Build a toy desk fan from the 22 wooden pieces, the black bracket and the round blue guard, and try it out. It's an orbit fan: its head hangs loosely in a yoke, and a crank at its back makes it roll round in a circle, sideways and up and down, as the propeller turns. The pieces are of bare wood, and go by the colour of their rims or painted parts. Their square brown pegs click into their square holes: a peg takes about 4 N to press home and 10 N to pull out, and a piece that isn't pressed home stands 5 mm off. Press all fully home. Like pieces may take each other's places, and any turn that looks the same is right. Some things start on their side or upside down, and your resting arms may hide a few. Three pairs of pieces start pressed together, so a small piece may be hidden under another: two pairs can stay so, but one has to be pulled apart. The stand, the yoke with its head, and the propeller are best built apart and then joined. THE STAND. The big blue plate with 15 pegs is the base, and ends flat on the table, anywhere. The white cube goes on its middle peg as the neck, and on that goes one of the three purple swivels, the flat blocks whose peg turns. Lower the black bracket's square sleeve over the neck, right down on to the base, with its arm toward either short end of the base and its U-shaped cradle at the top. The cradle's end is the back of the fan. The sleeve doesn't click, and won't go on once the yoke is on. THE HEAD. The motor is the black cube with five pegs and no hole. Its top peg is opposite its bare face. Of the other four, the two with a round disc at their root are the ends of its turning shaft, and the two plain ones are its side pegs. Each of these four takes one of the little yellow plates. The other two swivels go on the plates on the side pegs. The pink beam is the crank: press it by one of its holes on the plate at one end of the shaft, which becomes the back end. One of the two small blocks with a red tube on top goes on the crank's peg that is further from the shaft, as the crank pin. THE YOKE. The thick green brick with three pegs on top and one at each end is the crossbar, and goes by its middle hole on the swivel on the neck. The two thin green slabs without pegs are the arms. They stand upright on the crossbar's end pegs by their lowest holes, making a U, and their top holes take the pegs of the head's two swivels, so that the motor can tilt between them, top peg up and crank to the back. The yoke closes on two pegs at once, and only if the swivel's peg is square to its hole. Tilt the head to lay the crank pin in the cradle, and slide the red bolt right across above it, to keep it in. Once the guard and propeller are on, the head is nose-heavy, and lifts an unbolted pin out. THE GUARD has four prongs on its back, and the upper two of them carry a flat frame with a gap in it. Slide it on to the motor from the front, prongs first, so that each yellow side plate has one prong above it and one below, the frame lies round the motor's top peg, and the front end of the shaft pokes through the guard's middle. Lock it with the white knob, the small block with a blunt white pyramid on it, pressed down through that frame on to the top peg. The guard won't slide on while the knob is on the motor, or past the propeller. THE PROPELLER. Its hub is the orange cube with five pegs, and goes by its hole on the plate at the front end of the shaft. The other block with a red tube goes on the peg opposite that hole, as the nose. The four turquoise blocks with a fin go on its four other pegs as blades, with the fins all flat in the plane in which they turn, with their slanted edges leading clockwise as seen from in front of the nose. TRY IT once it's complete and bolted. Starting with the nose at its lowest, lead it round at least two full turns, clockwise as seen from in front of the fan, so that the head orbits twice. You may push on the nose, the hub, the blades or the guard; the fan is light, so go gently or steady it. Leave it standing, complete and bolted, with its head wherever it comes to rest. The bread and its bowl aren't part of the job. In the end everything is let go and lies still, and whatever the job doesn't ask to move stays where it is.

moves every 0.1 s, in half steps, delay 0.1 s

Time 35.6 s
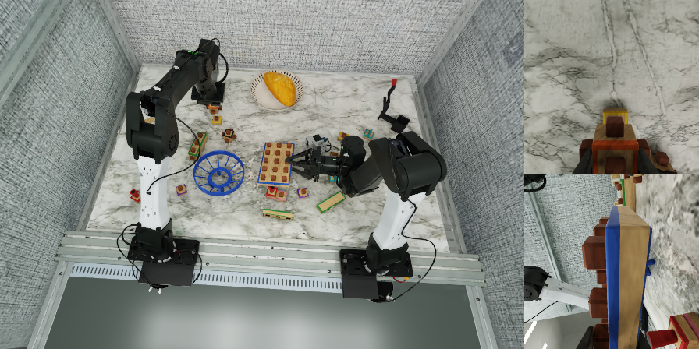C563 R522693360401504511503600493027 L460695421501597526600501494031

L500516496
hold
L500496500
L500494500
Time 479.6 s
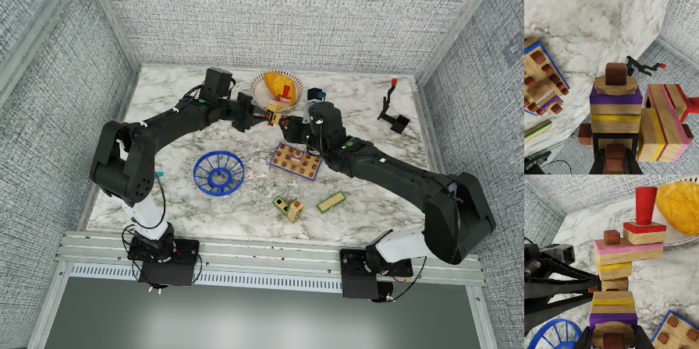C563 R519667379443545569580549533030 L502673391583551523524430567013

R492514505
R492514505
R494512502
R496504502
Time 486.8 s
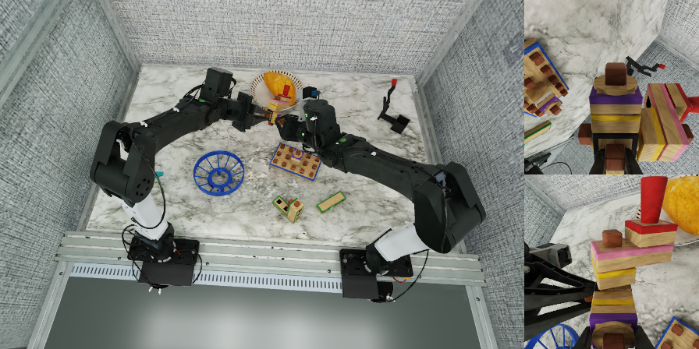C563 R517670382443547567580549534030 L502672391583551523524430567013

L494506502
L494506502
L494506502
L494506502
L494506502
L496506502
L496506500
L496506500
L496506502
L496506502
L496504502
R500500500 L498504500
R500502500 L498504500498500500490
L498504500498500500516
L498504500498500500516
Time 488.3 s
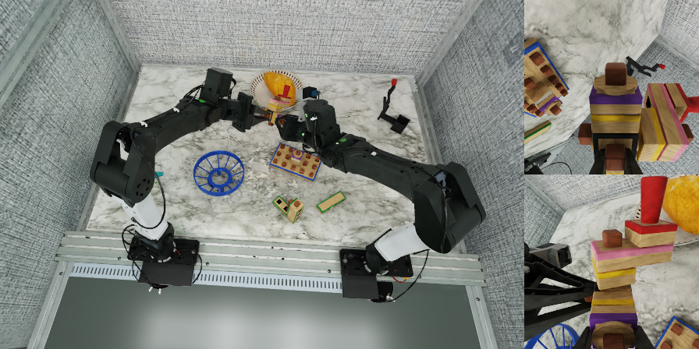C563 R517670382443547567580549534030 L502673391583551524524430567014

L500502500498502500513
R498508502 L515490487500510494500
R498514502 L525484480499514490500
R498514500 L525484482501514490500
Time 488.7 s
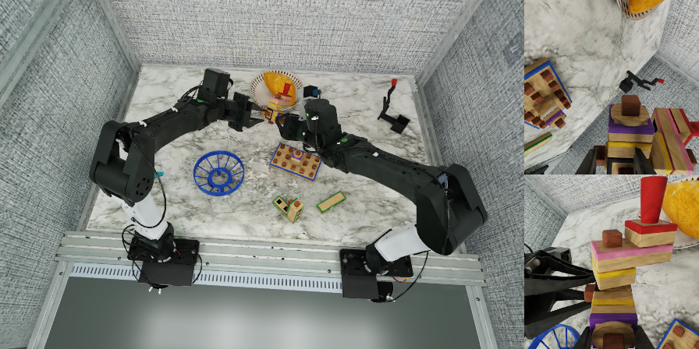C563 R517669382442545568580550535030 L499675393579555529523431569027

R498514500 L509476481501512490500
R498514500 L493470480501510492500
R500514500 L479466479502508494500
R500514500 L472458472502510494500
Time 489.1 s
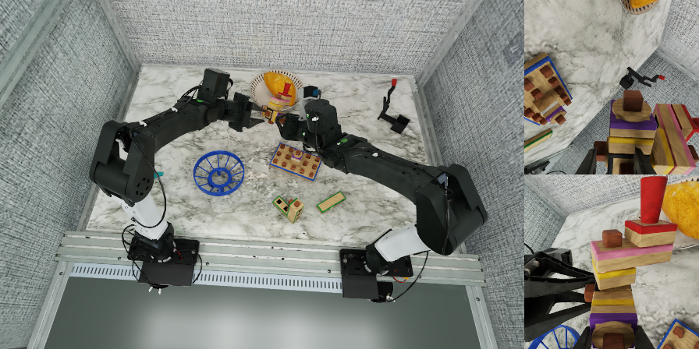C563 R517669382442545568580550535030 L499675392580554526524432569027

R500512500 L476460475504508494500
R498510500 L485468481504506496500
R500504500 L499484456514512505500
L508496431525518514500
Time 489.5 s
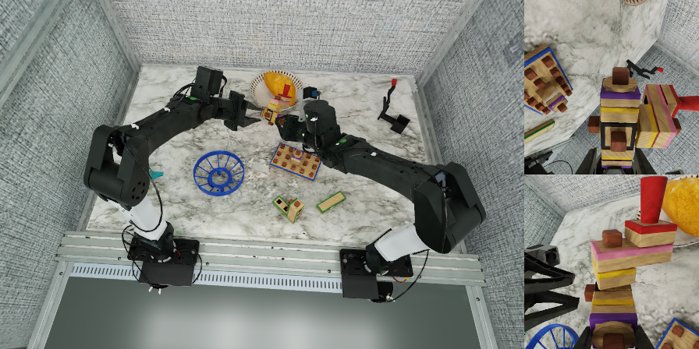C563 R517670382443546568580549534030 L496672390582552524525430567027

L515510389548532531500
L521520364567542542500
R506470504500504504490 L511536365579548551500
R512440507501510508490 L498550380584550555500
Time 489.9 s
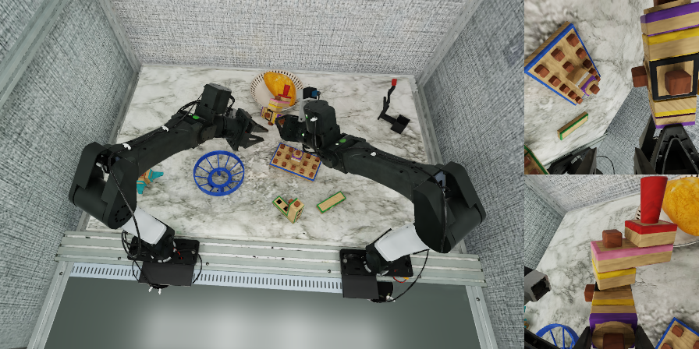C563 R517670382443546568580549534030 L501674372578559520545424547027

R516380507493520520490 L486558403586550559500
R522320505490528533490 L479564415586552559500
R515296479469538542490 L471562428586554559500
R511314447445542544490 L468560436586556559500
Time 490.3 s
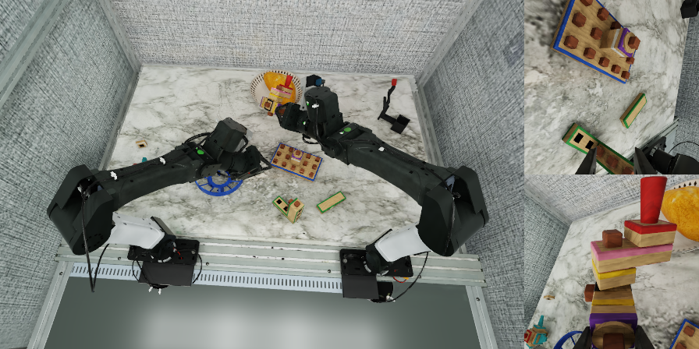C563 R516655384443543570577558526030 L502684351567571521573431499027

R494412410412542530490 L465554448586558559500
R478510381387538515490 L463552456586560559500
R473620363369538490490 L462546466584560557500
R481678353362538471490 L462542472584560557500
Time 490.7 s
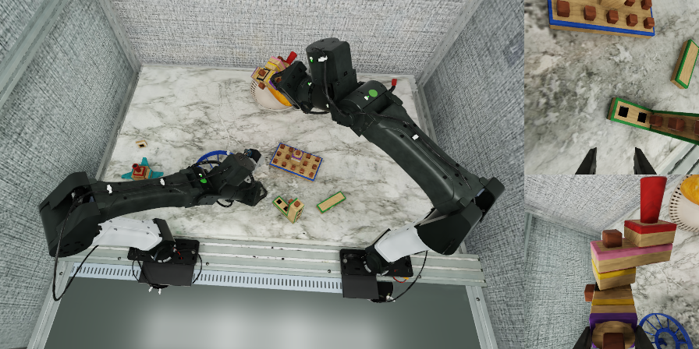C563 R508630372442554561562578489030 L500695335553580529578468446027

R506692341371540452490 L465534480584562555500
R524672336384540443490 L469526484584562555500
R554654340404538436490 L471516492582562553500
R576642345417534431490 L476512496582562553500
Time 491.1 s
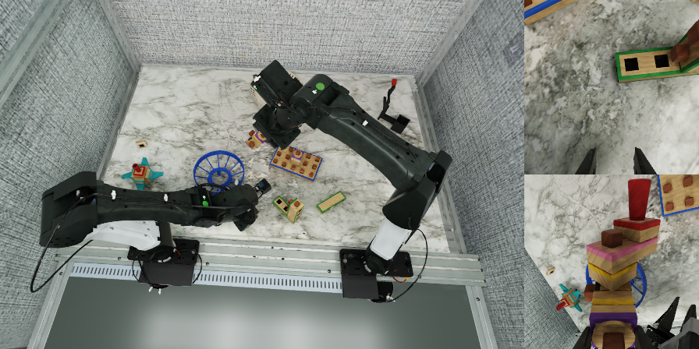C563 R503658352466591524571541443030 L496703325543581541554514417027

R585618380442524442490 L478510497582560553500
R582602411459518455490 L480510497582560555500
R563578448476512469490 L484502499582558555500
R542558469487508483490 L490494501582558555500
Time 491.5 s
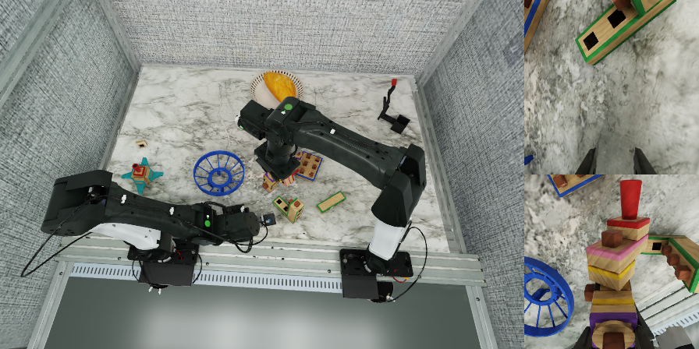C563 R511677338490599502571509431030 L493709319538575554512554417027

R525534482493504490490 L494486504571548546500
R519522487496502494490 L497482508562538536500
R521506487496502494490 L497482514543520521500
R525500484495502492490 L495484514529508510500
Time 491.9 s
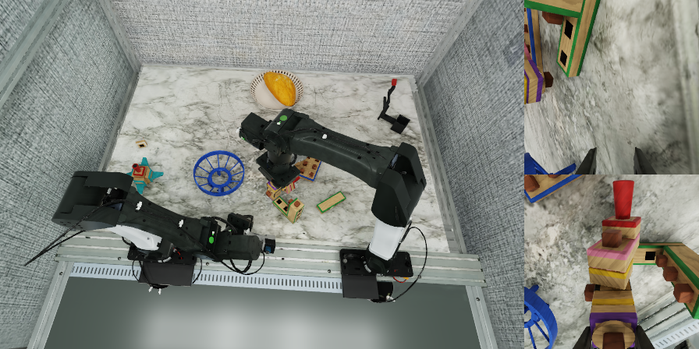C563 R511683339489599502571509430030 L493710317538566565479575437027

R527494482495502492490 L495486514516500503500
R529492480495502490490 L497486512512498499500
R531492478493502490490 L497488510510498497500
R531490480493502490490 L499488508508498497500
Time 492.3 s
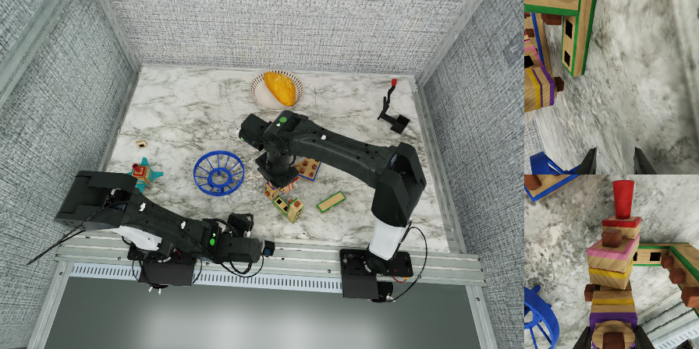C563 R510684339488599503571510430030 L493709318537564568476577440027

R531490480493502490490 L498492506506498498500
R527492482495502490490 L498494504
R519496485495502492490 L500496502
R513500491498500494490
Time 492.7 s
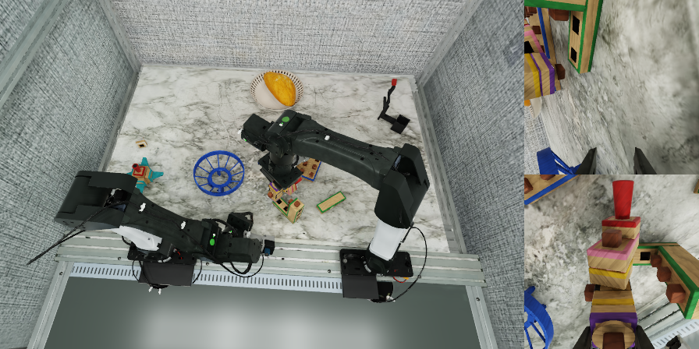C563 R513682337490600501570508429030 L492709319537562570477579443027

R508502495
hold
hold
R498500502
